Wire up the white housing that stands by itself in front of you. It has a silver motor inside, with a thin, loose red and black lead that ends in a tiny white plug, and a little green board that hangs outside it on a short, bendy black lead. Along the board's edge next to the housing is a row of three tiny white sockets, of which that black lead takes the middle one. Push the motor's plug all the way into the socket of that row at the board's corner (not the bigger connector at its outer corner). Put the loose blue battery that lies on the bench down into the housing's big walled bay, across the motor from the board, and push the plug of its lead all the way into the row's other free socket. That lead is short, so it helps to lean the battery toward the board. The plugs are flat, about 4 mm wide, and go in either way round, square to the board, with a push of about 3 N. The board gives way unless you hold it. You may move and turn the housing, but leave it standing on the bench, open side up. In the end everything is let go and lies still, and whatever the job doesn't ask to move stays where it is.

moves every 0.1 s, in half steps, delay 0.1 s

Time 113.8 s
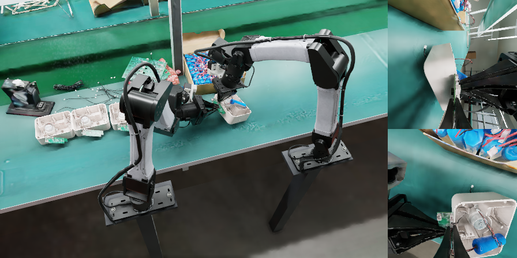C555 R518736442474597499584523550002 L517738437589526538528404500002

R503506501 L501494502
R503506501 L501492502
R503506501 L503492501
R503504501 L503494501
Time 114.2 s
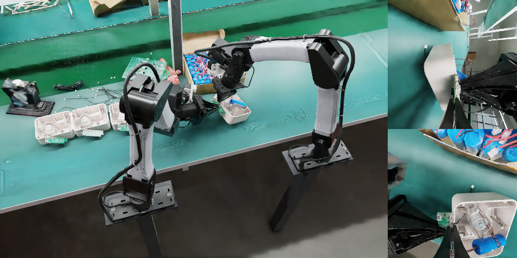C555 R517736442474596500583523550002 L517738437588526539528404501002

R504504500 L503494501
R503504501 L503494501
R503504501 L503494501
R503504501 L503494501
R502510499 L503492501
R500514500504502500499 L503488501
R499518498508504502499 L504484500
R501520497512504505499 L506480499
R503522496514506504499 L510474497505504497499
R503524494513508502499 L512470496507506496499
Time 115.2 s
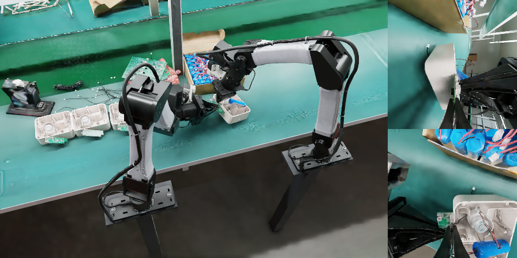C555 R516737443469595506582523552002 L516739438587528540529404504002

R503524494506506499499 L513466495509508495499
R505524493500506496499 L515464494509510495499
R506524494497504495499 L517464493511510494499
R506522494495504496499 L517462493511510494499
